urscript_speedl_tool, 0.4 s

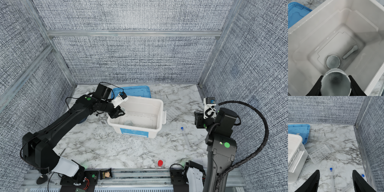R 291 571 365, 3 51 86, 100 -4 -1, 54. L -134 665 441, 53 79 30, 56 -6 -83, 42. Camera 877, 0 77 64, 100 0 0

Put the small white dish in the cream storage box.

speedl(in_tool([0.000, 0.000, 0.000, 0.00, 0.00, 0.00]), a=5) # right
rq_move(105) # right
speedl(in_tool([0.022, 0.031, 0.109, -0.05, -0.10, 0.10]), a=5) # left
rq_move(255) # left
